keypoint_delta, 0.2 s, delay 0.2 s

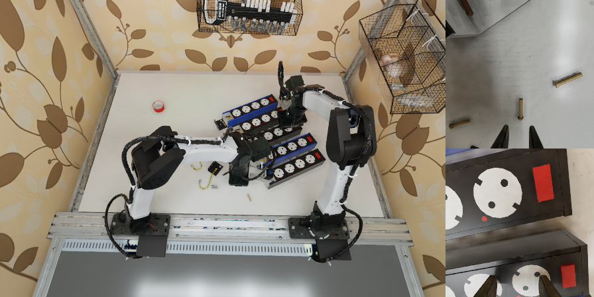R 258 825 578, -4 98 18, 97 0 23, 40. L 62 843 345, 8 100 -1, -11 0 -99, 20. Camera 884, 0 87 50, 100 0 0

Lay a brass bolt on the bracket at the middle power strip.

R500506500504500498496500496 L501513500502500506501500494
